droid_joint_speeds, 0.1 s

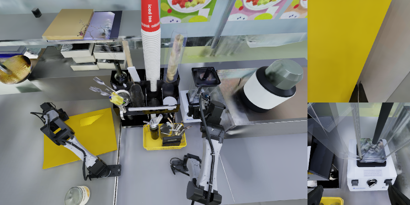R joints -20 53 66 -49 -14 -11, 278 -322 318, 83 -2 -56, -2 -100 1, 92. L joints 45 142 113 -36 9 -79, 427 655 13, 41 20 -89, 75 48 45, 0. Camera -85 -48 974, 53 -3 -85, -6 -100 -1

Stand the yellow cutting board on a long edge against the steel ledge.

[0.00, 0.00, 0.00, 0.00, 0.00, 0.00, 0.00, 0.10, -0.07, -0.18, 0.06, -0.05, -0.01, 1.00]
